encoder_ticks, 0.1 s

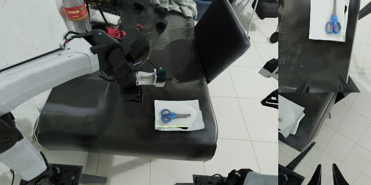R joints -34 84 78 -76 -17 -64, 258 -421 192, 27 18 -95, 52 -85 -1, 21. L joints -44 106 97 -66 12 39, 271 2 170, 4 -33 -94, -99 -10 0, 46. Camera 3 -30 615, 53 6 -84, 7 -100 -3
1663,3005,2936,1182,1851,1317,21,1549,3258,3152,1303,2188,2487,46

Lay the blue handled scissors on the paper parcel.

1663,3005,2936,1182,1851,1317,22,1551,3249,3142,1298,2198,2495,46
